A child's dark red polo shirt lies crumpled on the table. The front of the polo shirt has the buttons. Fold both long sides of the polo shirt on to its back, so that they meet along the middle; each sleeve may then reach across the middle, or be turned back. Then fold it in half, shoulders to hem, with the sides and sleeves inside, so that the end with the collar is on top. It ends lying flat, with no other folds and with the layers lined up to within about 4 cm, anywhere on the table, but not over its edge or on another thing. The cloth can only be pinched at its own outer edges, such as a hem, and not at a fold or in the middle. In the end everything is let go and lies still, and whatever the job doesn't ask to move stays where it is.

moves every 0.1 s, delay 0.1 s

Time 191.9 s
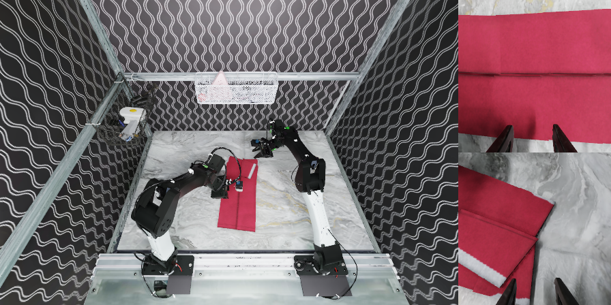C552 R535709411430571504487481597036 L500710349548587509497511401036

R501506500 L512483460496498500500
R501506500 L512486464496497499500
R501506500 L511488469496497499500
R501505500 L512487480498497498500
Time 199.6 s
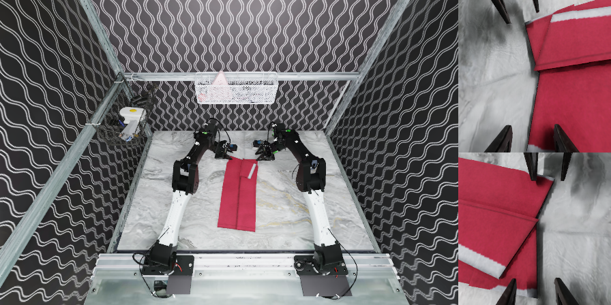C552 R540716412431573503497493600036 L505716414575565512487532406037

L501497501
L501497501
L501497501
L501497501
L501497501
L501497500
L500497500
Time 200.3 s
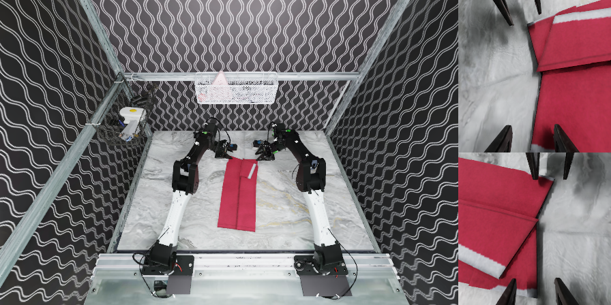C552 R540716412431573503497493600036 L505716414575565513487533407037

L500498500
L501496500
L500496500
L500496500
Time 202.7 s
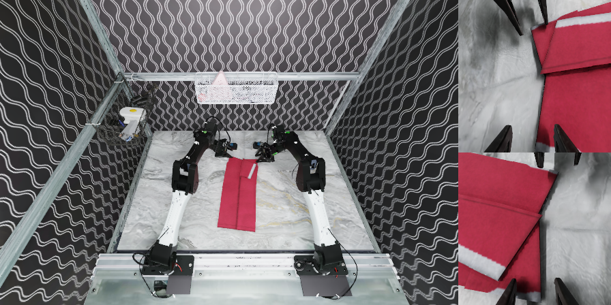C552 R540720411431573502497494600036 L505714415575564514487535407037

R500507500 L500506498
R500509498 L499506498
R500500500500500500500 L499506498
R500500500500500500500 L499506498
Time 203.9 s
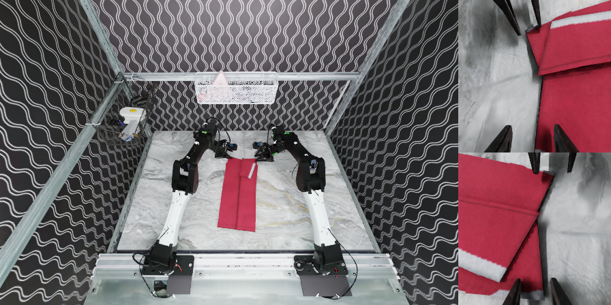C552 R539720412430571504497492600028 L505715414575565513487534407037

R501502500500500499472
R501503500500500500472
R500502500500500500489
R500502500500500500489
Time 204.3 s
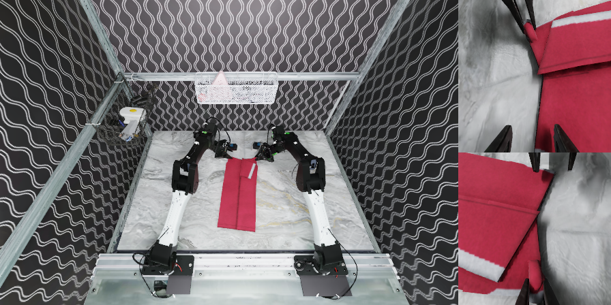C552 R539720412430571504497492600012 L505715414575565513487534407037

R500502500500500500489
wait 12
L500497502
L500495503501500500500
L500495502
L499502497
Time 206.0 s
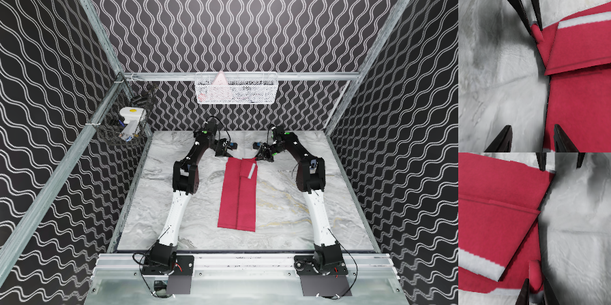C552 R539720412430571504497492600011 L506714416576564515487537408038

L499507496
L498511495
L498514495
L498516495
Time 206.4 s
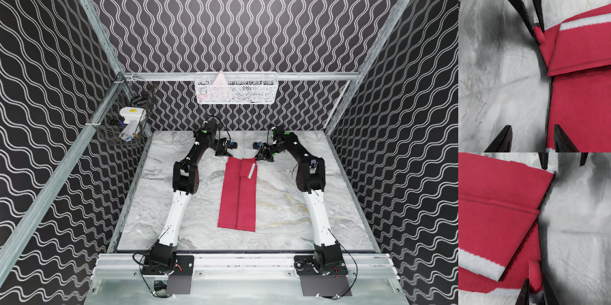C552 R539720412430571504497492600011 L506714416576564515487537408038

L499514496
L499511497
L499508499
L499507499
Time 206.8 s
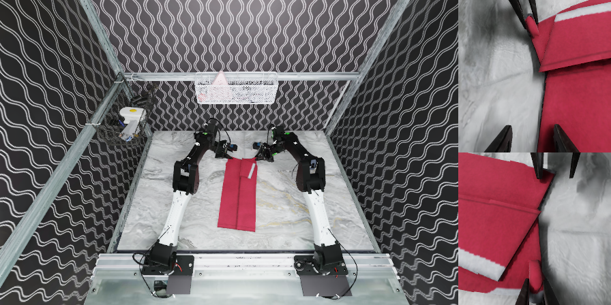C552 R539720412430571504497492600011 L505718415575564514487535407038

L500506499
L499509498
L498511497
L498514497
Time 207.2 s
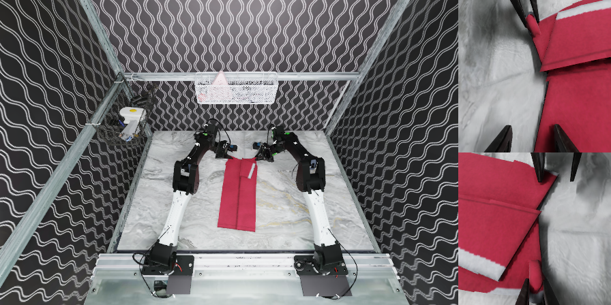C552 R539720412430571504497492600011 L506719416576563514487537408038

L500500500500500500500
L500500500500500500500
hold
hold
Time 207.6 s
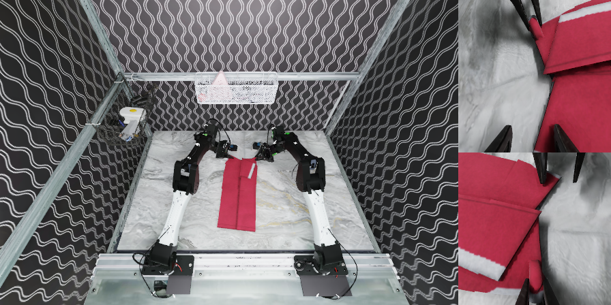C552 R539720412430571504497492600011 L507718417578561515487538408038

L499501499499500500492
L499501499499500500492
L499502499499500500495
L499501499
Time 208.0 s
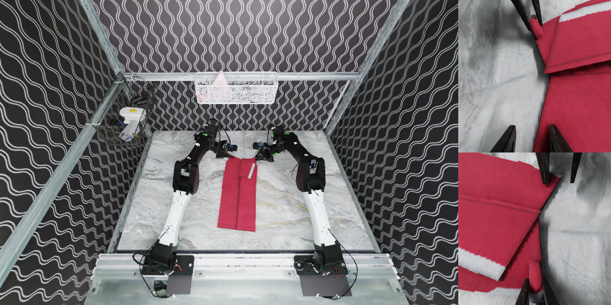C552 R539720412430571504497492600011 L507719417578561515487538408030

hold
hold
L500502499500500500470
L500504499500500500470
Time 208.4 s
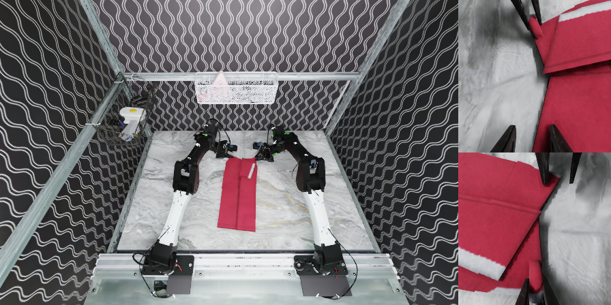C552 R539720412430571504497492600011 L507719417578561515487538408022

L500505499500500500488
L500503500500500500488
L500502500501500500488
hold
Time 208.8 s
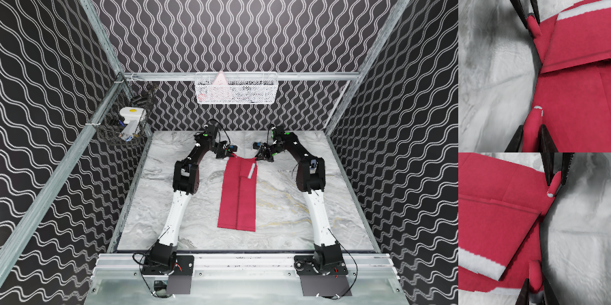C552 R539720412430571504497492600011 L507719417578561514487537408013

hold
L499501499
L498501498
L498502498
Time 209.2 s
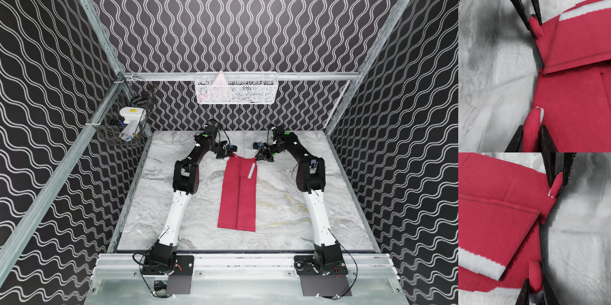C552 R539720412430571504497492600011 L507720417579560515487539409013

L498501498
L498501499
L498501499
L498501500
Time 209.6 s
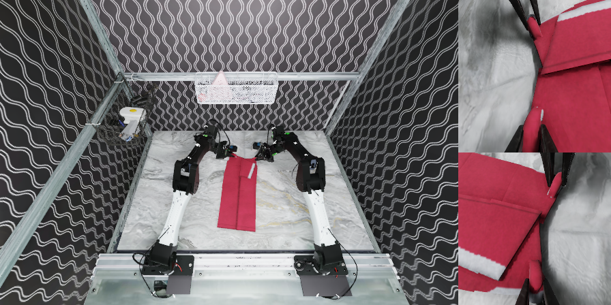C552 R539720412430571504497492600011 L507720417579560515487539409013

hold
hold
hold
hold
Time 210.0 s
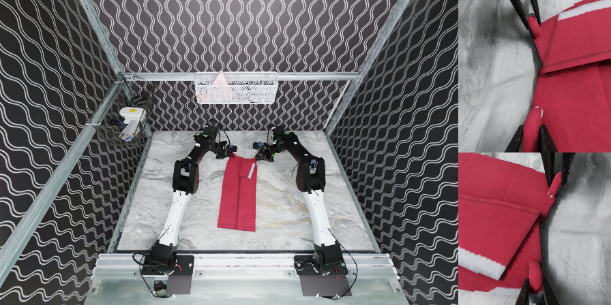C552 R539720412430571504497492600011 L507720417578560515487539409013

hold
hold
hold
hold
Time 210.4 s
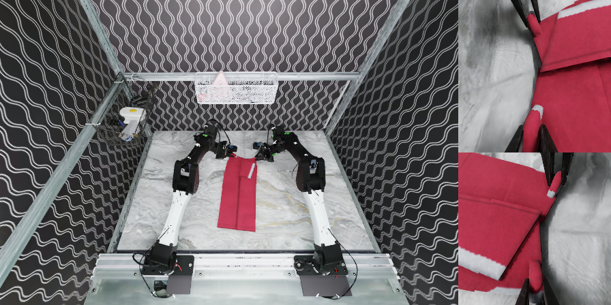C552 R539720412430571504497492600011 L506720417578561515487538408013

hold
hold
R501488498508500498490 L500488497502500501490
R501476496515501496490 L498476494503499502490
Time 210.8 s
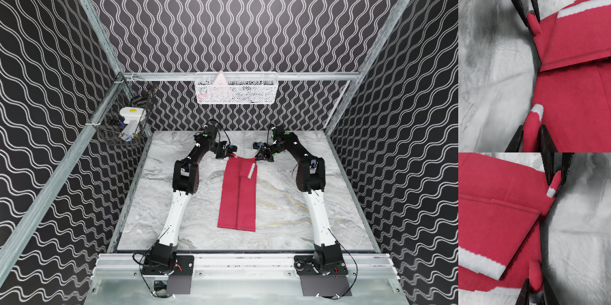C552 R539720412429571504497491600011 L506720417577562515487538408013

R503463495522501494490 L495465491504498503490
R502452502528501492490 L495453493508498502490
R499439510531500493490 L499439502514499500490
R496427518535499495490 L502430509518499498490
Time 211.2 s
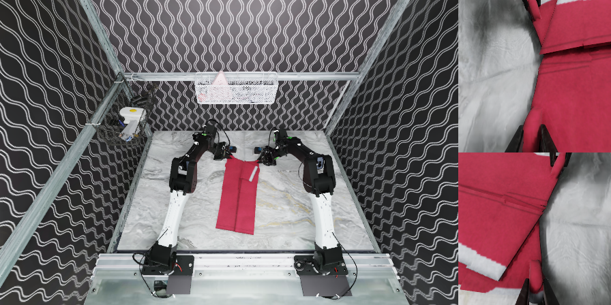C552 R542718406437576514497479598011 L503715411573567515487535407013

R495413528537498498490 L505424519525500496490
R496424525530498500490 L504442516520500496490
R497420528530498501490 L505441520523501495490
R496417519529498501490 L505436515524501496490
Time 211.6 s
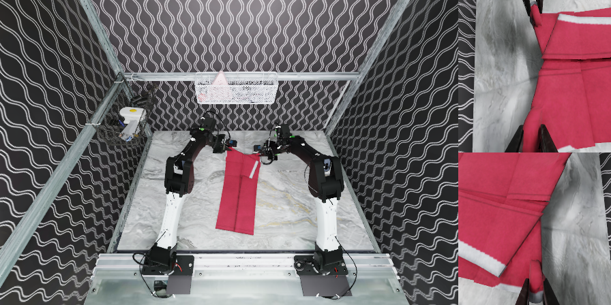C552 R542706410441575530495459591011 L503701415573564525488547413013

R495425514525498501490 L505445511521502496490
R493413508527498501490 L505432506523502496490
R492426506522498502490 L505442506520502496490
R491424491520499501490 L503439493519503499490
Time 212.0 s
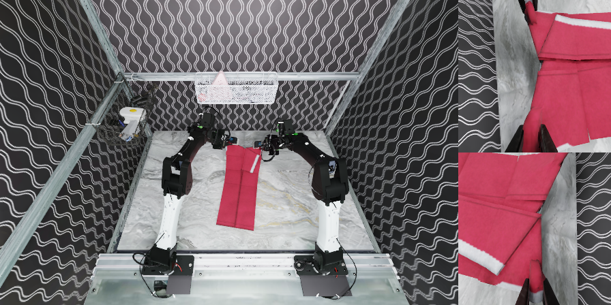C552 R543695413443571541493446584011 L503691416573560533488558420013

R490419480520500501490 L502434481520503501490
R491428481517500501490 L502444482516503501490
R489424474519500502490 L501440474518502500490
R490428466520501502490 L499444467519502499490
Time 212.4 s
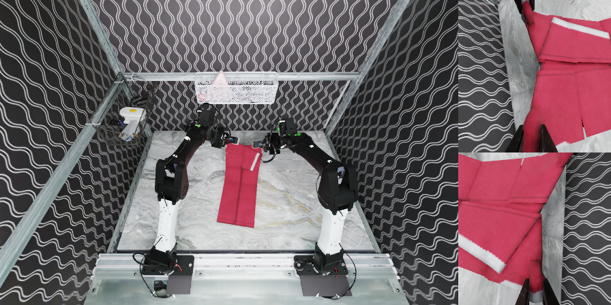C552 R541684407446569548491439579011 L503680410571559537484566426012

R490440456517501502490 L497457457516501499490
R488441457518501504490 L499456460518500497490
R489443463519502505490 L499457466519499496490
R490450464518503505490 L499464467518499495490
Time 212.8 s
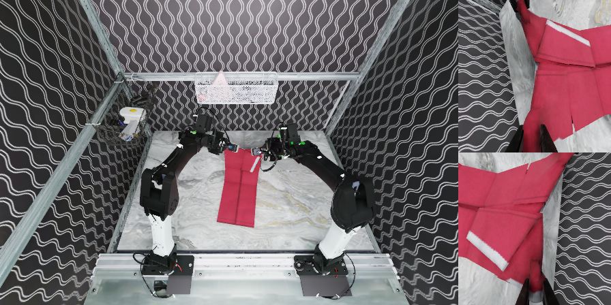C552 R539677392448567553488433574011 L501673395570559541482570431012

R490455463517502505490 L499469467517499495490
R490456463517502506490 L499472466516499494490
R490459463517502507490 L499474466516498494490
R490462463517502507490 L499476465516498493490
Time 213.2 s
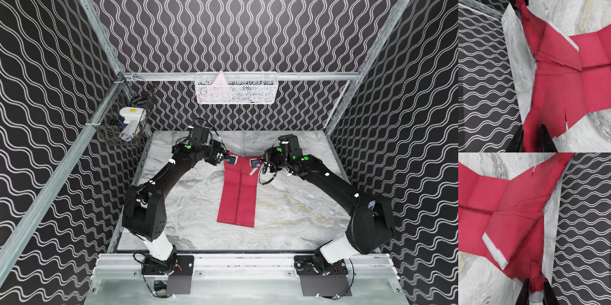C552 R537674378450565558487428569011 L499671380569556546481575437012

R490465462517502507490 L499479465515498493490
R491469463517503507490 L500483466515498493490
R491472464517503508490 L500485467515498493490
R491474465517503509490 L499488467515498492490
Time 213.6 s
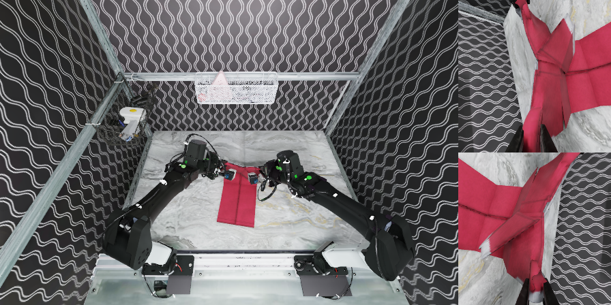C552 R535675364452561563485423563011 L497672366569552551482580443012

R492477467516503509490 L499491468515498492490
R492479468516503510490 L499493469515498492490
R492481469516504511490 L500495470515497492490
R494476482514504511490 L501489483513498492490
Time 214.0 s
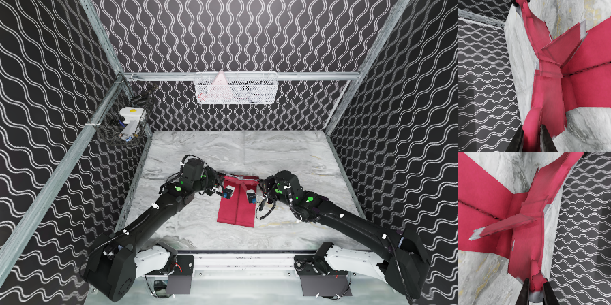C552 R533680350452557567483419556011 L495677352569548555482584449012

R494478484513504512490 L500491484512497492490
R493480482513504513490 L500494483512497491490
R492488473513504512490 L499503474512498492490
R492494471512503512490 L499507473512498492490
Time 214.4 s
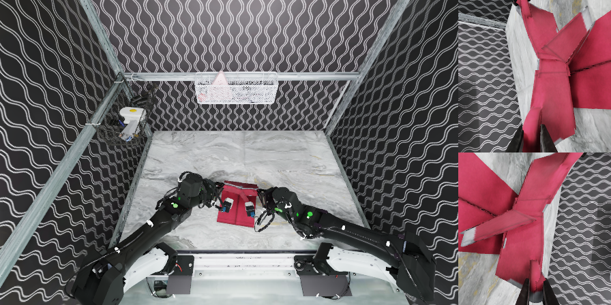C552 R532685341453552571482415550011 L494683343569544558483587454012

R493494475512505513490 L499506476512497491490
R494495478511505514490 L499507478511497491490
R492496479510505515490 L499508480508496490490
R492498481508505516490 L499508483505495490490
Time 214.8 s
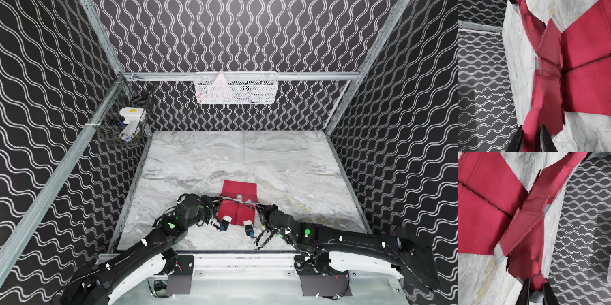C552 R531695329453548574479412544011 L493693332569541560482589459012

R491496485506505516490 L500505487503495490490
R491496488505505517490 L500504491497494491490
R490495490503505517490 L500503495492493491490
R490496491502505517490 L500504495490494491490
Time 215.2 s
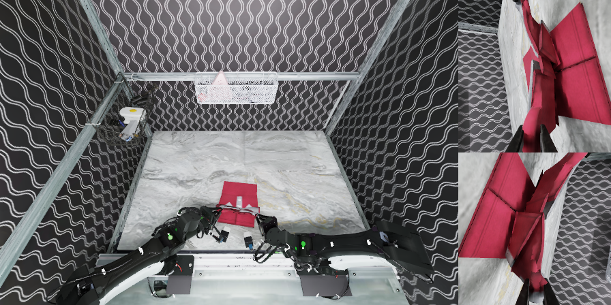C552 R531703323454544577479410540011 L492700325568542560484589457012

R491490495501504516490 L501503496492495492490
R491489496501503516490 L501503496492496493490
R491489496501503515490 L502503496493497494490
R490492494500502513490 L502502497493497494490
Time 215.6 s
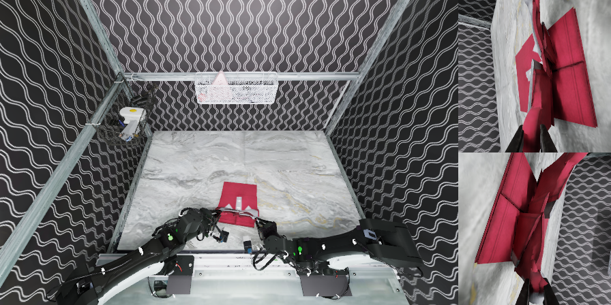C552 R531707320454542578483409539011 L491702324567546559488584448012

R490491495500501512490 L503500497494498494490
R491491496500501512490 L504500497495498494490
R492492495499501511490 L504499497495498494490
R492493494499500511490 L505499497496499494490
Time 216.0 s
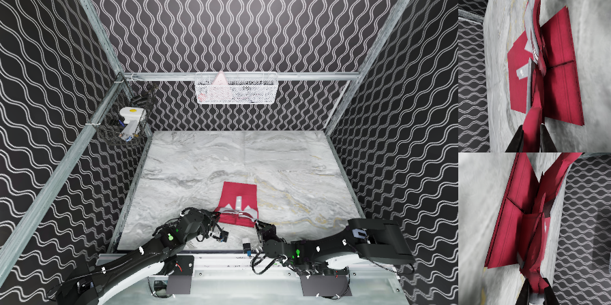C552 R530709319454540579486409538011 L490705322565550557489581442012

R491493494499500510490 L505499497496499494490
R492493496499500510490 L505497498497499494490
R491490497499500510490 L506495498498500494490
R491489497499499510490 L506494499499500493490
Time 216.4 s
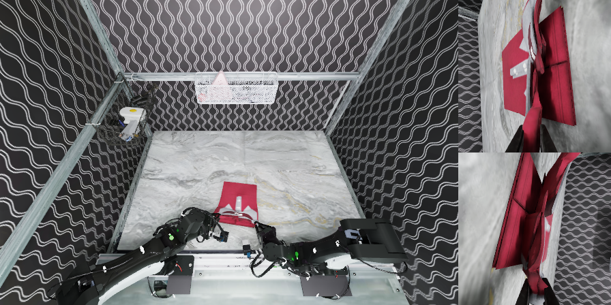C552 R530711318454539580487408538011 L490707322564553556490578438012

R491488497499499509490 L506493500500500493490
R491488497498499509490 L506493500501501493490
R491488497498499509490 L507493500501501494490
R491488498499499508490 L506492500501501494490
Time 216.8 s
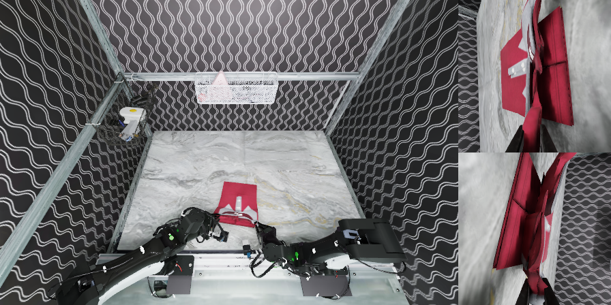C552 R530711318454539580488408538011 L490707321564553556491577437012

R492490498499499507490 L506491501501501495490
R493492498499499505490 L505493501501501496490
R494493499499499504490 L503496500
R495495499499499503490 L502498500
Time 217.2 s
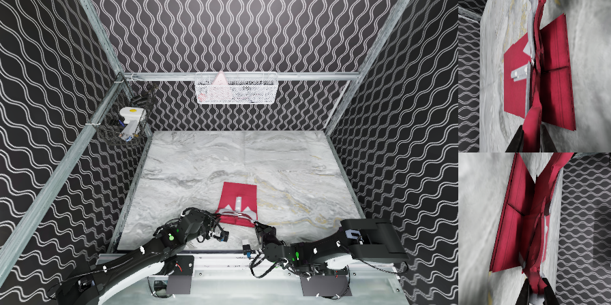C552 R529709317452537580493408539011 L492705321567550555494578437012

R495497499
R496498500
R497499500
hold
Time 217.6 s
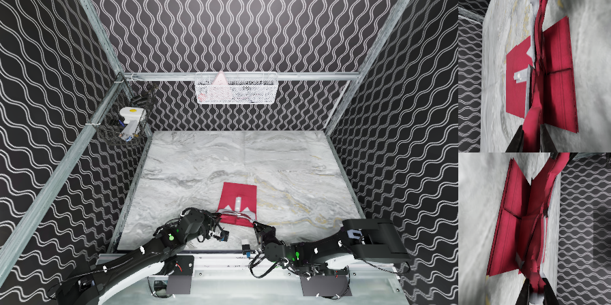C552 R528708317451537579494408539011 L492705322567550556494578438012

hold
hold
hold
hold
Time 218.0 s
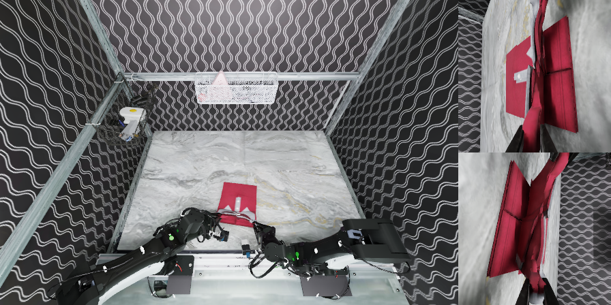C552 R528708317451537579494408539011 L492705322567550556494578438012

hold
R500500501501500500537 L500500500500500500537
R500500500501500500537 L500500500500500500537
R501500500501500499528 L500500500500500500527
R502501501
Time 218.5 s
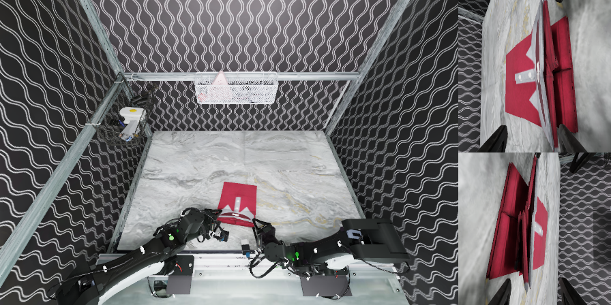C552 R527708317450536579495408539047 L492705321567550555494578438047

R502501501
R502501500
R516494501500507499500 L486493501500493500500
R530488502500514499500 L472486502500486500500
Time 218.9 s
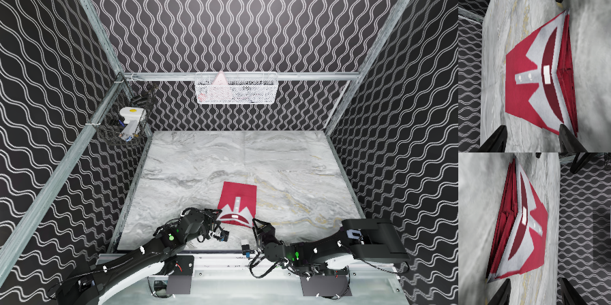C552 R528708317451537579494408539047 L492705321567550555494578437047

R528487502500514500500 L473488502500487501500
R534487507499517498500 L466489506497483504500
R542491511497520494500 L461491510493480507500
R548486516495522493500 L455482517491477506500
